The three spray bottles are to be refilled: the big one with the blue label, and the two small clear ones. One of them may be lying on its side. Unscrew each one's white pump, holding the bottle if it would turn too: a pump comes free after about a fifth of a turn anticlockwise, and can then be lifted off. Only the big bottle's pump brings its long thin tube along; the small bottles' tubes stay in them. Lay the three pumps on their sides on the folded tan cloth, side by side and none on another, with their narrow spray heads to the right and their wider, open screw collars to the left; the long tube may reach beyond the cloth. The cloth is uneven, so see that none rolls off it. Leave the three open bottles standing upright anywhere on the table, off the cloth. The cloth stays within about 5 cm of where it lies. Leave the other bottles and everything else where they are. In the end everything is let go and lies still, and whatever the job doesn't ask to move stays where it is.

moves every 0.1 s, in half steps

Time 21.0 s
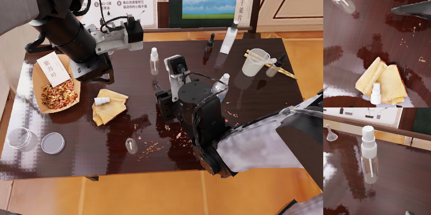C566 R504625329467540585593499537058 L472605323533594510534498406043

R461472548529488518500 L612304520528514394510
R461498547524490515500 L590334517527516415500
R468498536518492511500 L554388512522510446500
R476484525516494510500 L529422512520504470500
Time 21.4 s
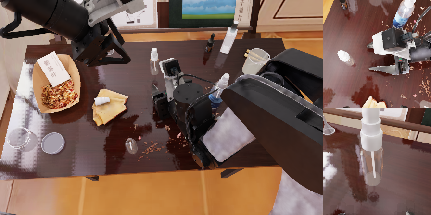C566 R501633333465540585592499538058 L481590324562578512529492405048

R479458519518494511500 L517438513520502483500
R481452519518494511500 L515440514518502486500
R480456517516494511500 L515440514518500486500
R482458516516494510500 L515440514518500486500
R482458516516494510500 L514442512518500486500
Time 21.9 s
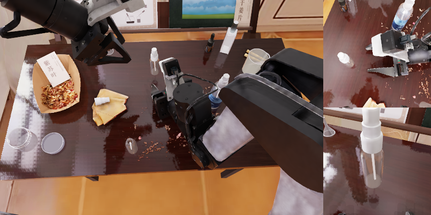C566 R501633333465539585592499538058 L482590324562577512529492405048

R482458516516494510500 L514442512518502486500
R483462514516494510500 L513446513519500487500
R489472510511496507500 L510458511514500491500
R493484504508498504500 L504480507508500493500
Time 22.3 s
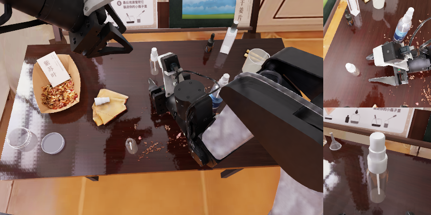C566 R499628335462532587591500541058 L483583325567572518528498404048

R498494501 L502496506
L499506503
R501504497 L500510500
R501508497 L499510498
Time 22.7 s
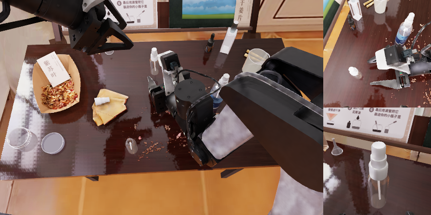C566 R498626335461530587591500541058 L484582326568571519528499404048

R501508497 L499510498
R501508497 L499510498
R501504497 L499510498
L499510498
L499510498
L499510498
